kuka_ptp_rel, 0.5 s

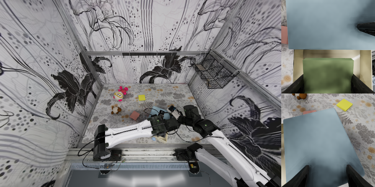R joints 22 49 42 -40 -19 -18, 217 -159 180, 48 54 -69, 75 -66 0, 66. L joints -75 103 98 -73 -15 -50, 138 -49 189, 33 -12 -94, -40 -92 -2, 75. Camera -55 59 799, 64 0 -77, -1 -100 0

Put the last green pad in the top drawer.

R: PTP_REL {A1 0.29, A2 -0.10, A3 -0.05, A4 0.02, A5 0.18, A6 0.24}
R: GRIP(67.1)
L: PTP_REL {A1 0.39, A2 0.53, A3 -5.96, A4 5.60, A5 1.12, A6 0.07}
L: GRIP(62.8)
